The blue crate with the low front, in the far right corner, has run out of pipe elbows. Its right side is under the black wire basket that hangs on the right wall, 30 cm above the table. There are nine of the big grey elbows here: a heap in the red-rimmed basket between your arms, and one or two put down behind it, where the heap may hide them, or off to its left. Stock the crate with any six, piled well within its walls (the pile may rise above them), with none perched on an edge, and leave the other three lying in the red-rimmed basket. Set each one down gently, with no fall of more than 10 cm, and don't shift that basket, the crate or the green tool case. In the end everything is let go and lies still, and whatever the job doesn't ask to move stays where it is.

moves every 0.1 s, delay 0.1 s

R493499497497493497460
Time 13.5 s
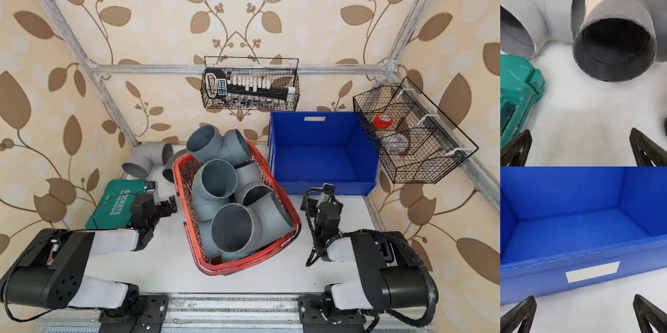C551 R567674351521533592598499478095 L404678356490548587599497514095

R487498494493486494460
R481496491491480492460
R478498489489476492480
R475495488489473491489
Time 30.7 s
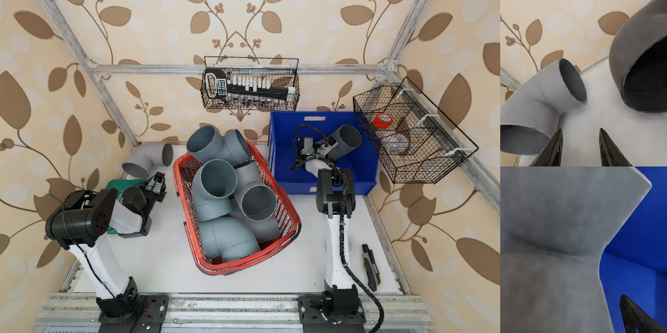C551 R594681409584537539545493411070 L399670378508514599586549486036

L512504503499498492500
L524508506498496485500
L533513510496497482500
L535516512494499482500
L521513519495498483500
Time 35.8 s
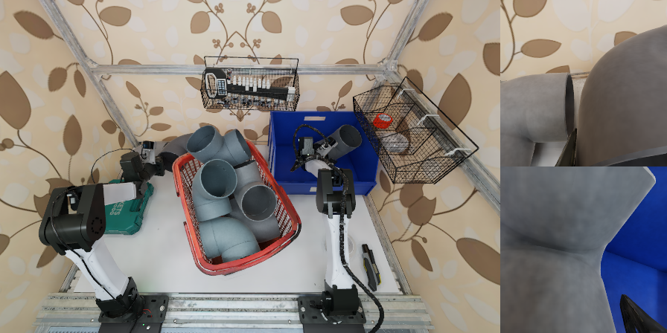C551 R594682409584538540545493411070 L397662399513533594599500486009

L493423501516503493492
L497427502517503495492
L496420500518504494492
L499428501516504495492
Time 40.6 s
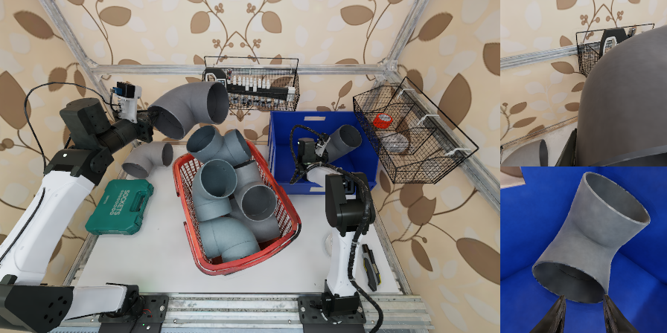C551 R579666402562539568576492435037 L427585375538514591592506461009

R501468489509475495500 L532445494518502510492
R501461485511473494500 L539445493519504511492
R495456481513472493500 L537447493519504511492
R490452479514472492500 L532449493519503510492
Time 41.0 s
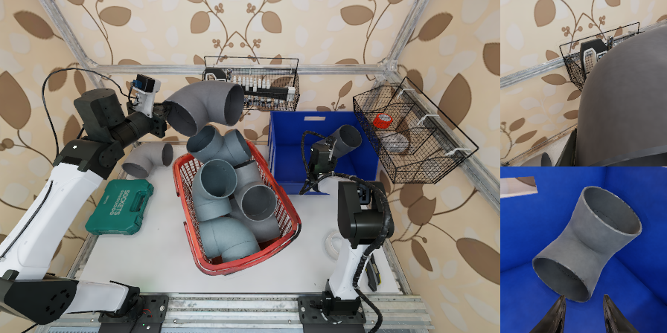C551 R583662394550535579586490450037 L440580375542514590588520456009

R487459486513476494500 L520452493517501506492
R484461486512478494500 L522453492517502506492
R483465483512478494500 L527452492518503507492
R481467476511478493500 L536452492519505508492
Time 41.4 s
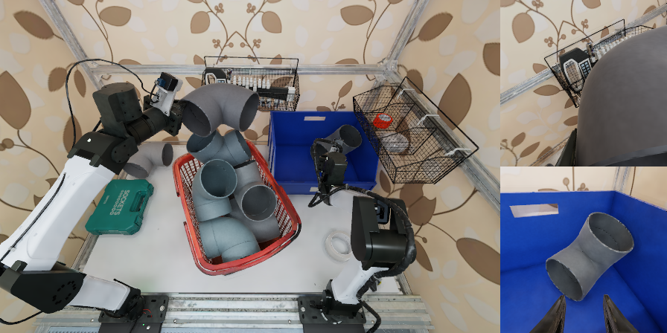C551 R582653386535526590594489467037 L451577375544516588582533453009

R481465473512478493500 L540454491519506508492
R478462474513477493500 L538458491519506507492
R475463473512476493500 L536459492518506507492
R473465473512475493500 L534460492518506506492
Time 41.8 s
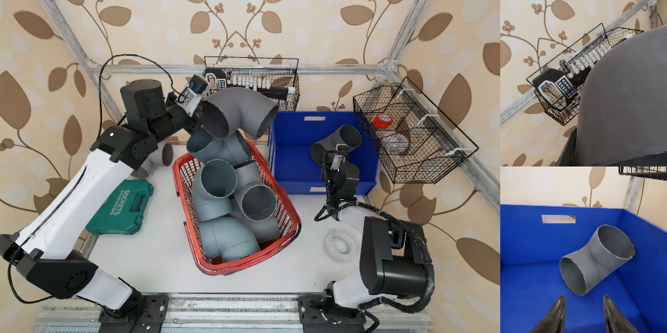C551 R580646376520517596598486483037 L467577375550518585571548448009

R471467473512475493500 L535460492519506505492
R469469473512473493500 L535463490518506504492
R467471473511472493500 L535465490518507504492
R466470472511471493500 L533469492516507504492
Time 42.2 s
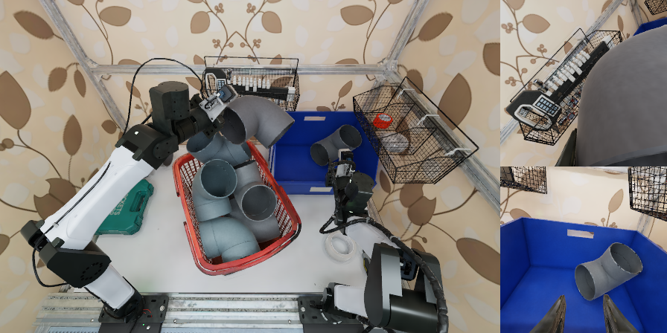C551 R575638366501507600598482501037 L481580374555521581559560445009

R465469471511470493500 L531473493514506503492
R467468472510471493500 L526476494513505502492
R470471475509474493500 L522475494512505501492
R473476478507477494500 L517473493511504499492
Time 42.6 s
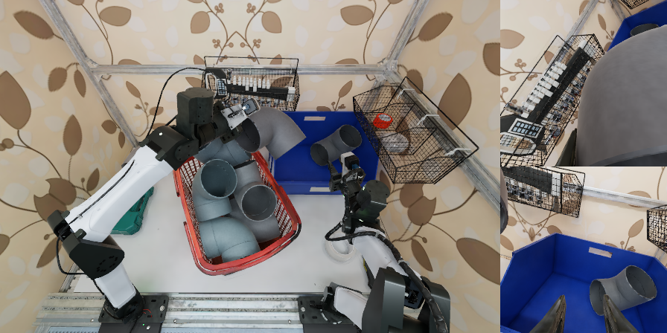C551 R569628358478497598595475521037 L493586373558526577546568442009

R479486485504483495500 L509464494511503495492
R481489490502486496500 L506461494512502494492
R483489493502489497500 L505458495512502493492
R484488495502490497500 L506459495512502492492
